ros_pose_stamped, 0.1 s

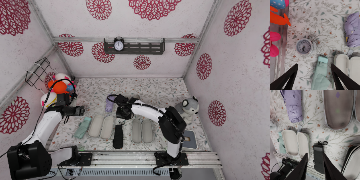R 254 28 105, 17 34 -92, -6 -93 -36, 37. L 287 341 129, 50 4 -86, 0 -100 -5, 87. Camera -140 -68 862, 65 -1 -76, 0 -100 0
right_pose: {position: {x: 0.2538, y: 0.0285, z: 0.1046}, orientation: {x: -0.980, y: 0.047, z: -0.079, w: 0.179}}
right_gripper: {position: 0.0370}
left_pose: {position: {x: 0.2868, y: 0.3412, z: 0.1295}, orientation: {x: -0.965, y: 0.007, z: -0.261, w: 0.022}}
left_gripper: {position: 0.0869}

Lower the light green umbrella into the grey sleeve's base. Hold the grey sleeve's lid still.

right_pose: {position: {x: 0.2477, y: 0.0662, z: 0.0866}, orientation: {x: -0.984, y: 0.038, z: -0.012, w: 0.174}}
right_gripper: {position: 0.0306}
left_pose: {position: {x: 0.2611, y: 0.3335, z: 0.1260}, orientation: {x: -0.983, y: 0.045, z: -0.177, w: 0.016}}
left_gripper: {position: 0.0838}
